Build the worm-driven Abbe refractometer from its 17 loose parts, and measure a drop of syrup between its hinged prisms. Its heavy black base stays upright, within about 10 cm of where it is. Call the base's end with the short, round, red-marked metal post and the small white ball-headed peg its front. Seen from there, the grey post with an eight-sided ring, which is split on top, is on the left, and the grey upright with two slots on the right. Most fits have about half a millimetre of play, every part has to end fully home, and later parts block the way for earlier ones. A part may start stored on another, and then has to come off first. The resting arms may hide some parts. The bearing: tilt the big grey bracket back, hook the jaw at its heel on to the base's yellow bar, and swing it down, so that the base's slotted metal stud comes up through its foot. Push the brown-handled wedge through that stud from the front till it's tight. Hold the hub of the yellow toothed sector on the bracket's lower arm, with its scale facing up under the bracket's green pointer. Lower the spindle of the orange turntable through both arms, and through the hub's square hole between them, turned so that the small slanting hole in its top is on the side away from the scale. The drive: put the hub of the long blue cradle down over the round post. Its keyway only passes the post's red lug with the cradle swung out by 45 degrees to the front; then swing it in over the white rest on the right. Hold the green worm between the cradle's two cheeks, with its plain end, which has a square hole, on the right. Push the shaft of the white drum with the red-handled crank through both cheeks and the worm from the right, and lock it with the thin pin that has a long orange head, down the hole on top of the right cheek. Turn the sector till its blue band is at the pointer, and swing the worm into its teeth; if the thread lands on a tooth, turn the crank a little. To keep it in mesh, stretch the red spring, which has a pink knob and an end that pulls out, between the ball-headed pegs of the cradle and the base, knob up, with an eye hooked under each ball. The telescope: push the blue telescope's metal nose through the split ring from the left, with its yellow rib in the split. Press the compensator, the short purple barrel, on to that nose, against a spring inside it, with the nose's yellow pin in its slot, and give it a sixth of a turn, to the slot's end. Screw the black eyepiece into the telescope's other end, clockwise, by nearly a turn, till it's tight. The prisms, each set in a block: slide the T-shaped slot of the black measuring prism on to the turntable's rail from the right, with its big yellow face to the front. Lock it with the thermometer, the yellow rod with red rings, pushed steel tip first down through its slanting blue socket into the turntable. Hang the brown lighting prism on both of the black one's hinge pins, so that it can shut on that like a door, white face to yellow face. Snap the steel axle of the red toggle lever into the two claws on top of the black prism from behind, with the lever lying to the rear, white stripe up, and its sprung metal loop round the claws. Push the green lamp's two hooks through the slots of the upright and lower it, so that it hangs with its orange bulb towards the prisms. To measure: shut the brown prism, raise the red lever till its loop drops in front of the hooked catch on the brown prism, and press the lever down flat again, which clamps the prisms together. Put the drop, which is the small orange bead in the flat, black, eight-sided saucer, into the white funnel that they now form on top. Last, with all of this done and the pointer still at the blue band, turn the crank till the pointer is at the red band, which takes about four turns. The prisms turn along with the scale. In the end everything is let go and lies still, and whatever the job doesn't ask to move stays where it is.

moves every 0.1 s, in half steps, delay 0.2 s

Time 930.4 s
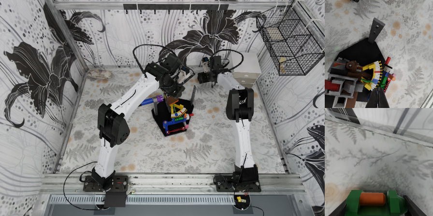C559 R565723443483580558596501527070 L520677375546587517567478429000

R494326455538474466490
R492302452555468459490
R495306448567462452490
R495324446573462449490
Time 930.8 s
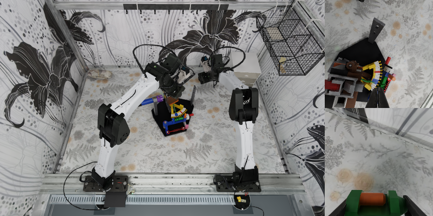C559 R563710434485578561592488538070 L520677375546587517567478429000

R499352439573460446490
R497368436573460446490
R494376430575460445490
R491376425578460446490
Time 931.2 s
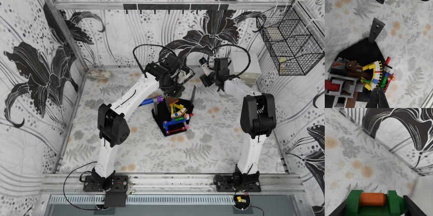C559 R562695421485562577575457550070 L520677375546587517567478429000

R486380419581460447490
R483384414581460447490
R477396408581458449490
R469406401580456450490
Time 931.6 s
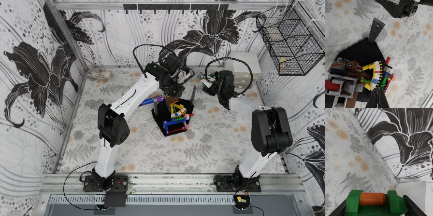C559 R561687406481543588550427547070 L520677375546587517567478429000

R453422393580456450490
R441434387578456451490
R424448398574462455490
R415458412568466461490
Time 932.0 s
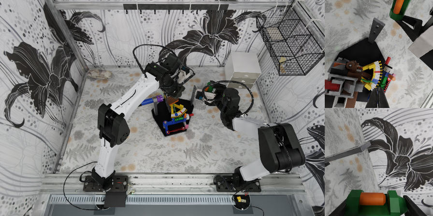C559 R556685389468524592520407531070 L520677375546587517567478429000

R412464448556478474490
R416476475544490485490
R434488509531500494490
R450488529522508499490
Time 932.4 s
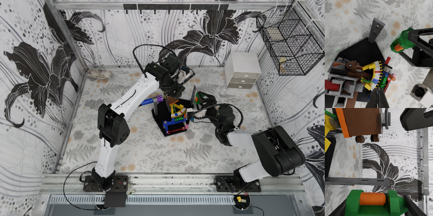C559 R539687377452511587499401512070 L520677375546587517567478429000

R469472548523512504490
R476460556522512506490
R488464550517510507490
R494470544513508507490
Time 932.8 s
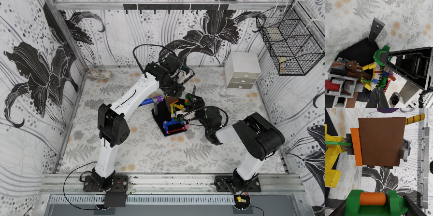C559 R530691382452508588496400507070 L520677375546587517567478429000

R498474533510506506490
R500476530509506504490
R504476520509506504490
R507476512509504504490
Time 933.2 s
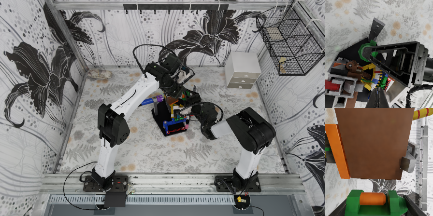C559 R527691388453506588497400505070 L520677375546587517567478429000

R508476507506504503490
R510476506506504503490
R507474505508504502490
R507474505508504502490
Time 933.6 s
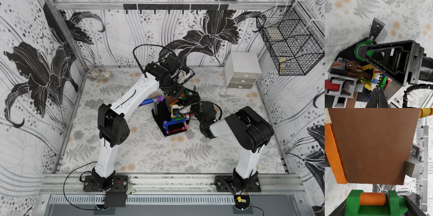C559 R527691389453506588497400505070 L520677375546587517567478429000

R507474505506504503490
R508474507506504503490
R508474507506504503490
R507476505506504503490
R507476505506504503490
R509476504506504503490
R509476504506504503490
R509476504506504503490
R507476505506504503490
R513476507507502505490
R517476507507502505490
R520476507507500505490
R518478504507498505490
R509480500507496505490
R504480498507496505490
R500484496506498503490
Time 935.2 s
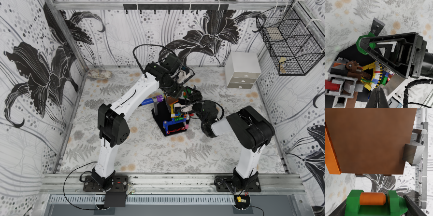C559 R530690391454504589498400504070 L520677375546587517567478429000

R503486496
R503488496
R504490498
R503488496
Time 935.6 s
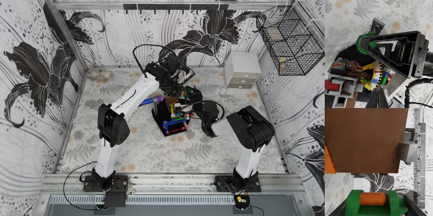C559 R530689390453503588499400503070 L520677375546587517567478429000

R505490497
R505490497
R505490497
R503490496
R503490496
R503492496
R503494496
R503494496
R503496496
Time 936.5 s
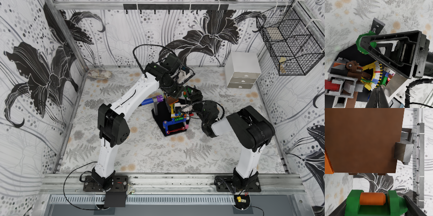C559 R530688390453502588499400502070 L520677375546587517567478429000

R503498496
R504498498
hold
R502496499
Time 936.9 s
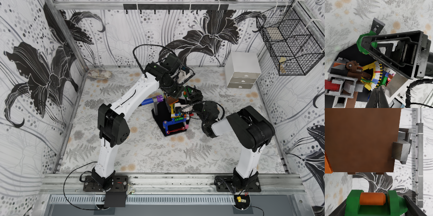C559 R530688390453502588499400501070 L520677375546587517567478429000

R502496499
R500496500
R500494500
R500496500
R500494500
R500494500
R499494498
R499494498
R499494498
R500494500
R500494500
R502494499
R500494500
R499494498
R499494498
R500494500
R502494499
R502494499
R502494499
R500494500
R500492500
R500494500
R503490501
R505488502
R503488501
R503488501
R502490499
R502490499
R502490499
R502492499
R502492499
R502494499
R502492499
R500492500
R500492500
R502492499
R502492499
R500492500
R500492500
R503492501
R504492503
R505490502
R505490502
R505490502
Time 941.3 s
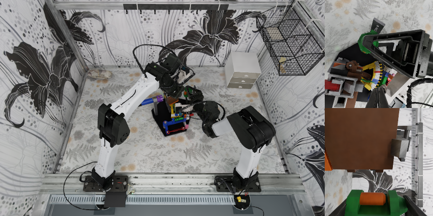C559 R531688390453501588499400501070 L520677375546587517567478429000

R505492502
R505494502
R507494501
R508494502
